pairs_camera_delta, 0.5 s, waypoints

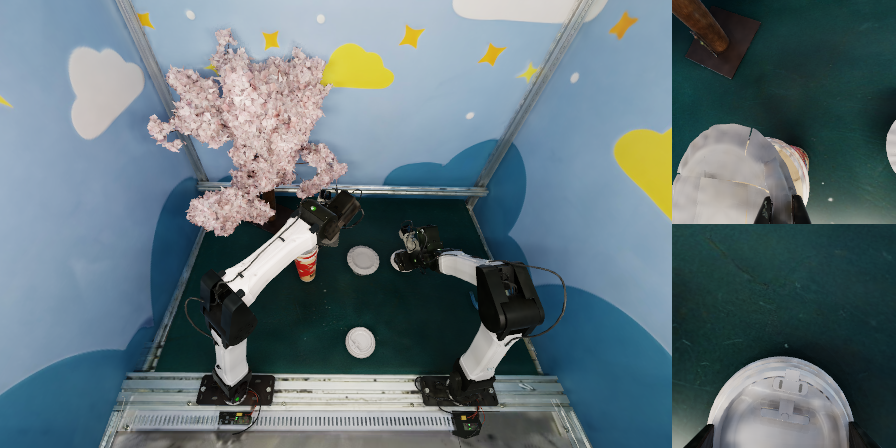R 253 123 1006, -22 10 97, 94 -25 24, 72. L -60 27 807, -21 5 98, 97 16 20, 8. Camera 895, 3 -63 -78

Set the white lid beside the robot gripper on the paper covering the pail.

R: rotation rx=+0.0 ry=+0.0 rz=-0.1 grip=-6 | L: position x=+11 y=+17 z=+26 rotation rx=-0.6 ry=-0.3 rz=+0.6 grip=-8
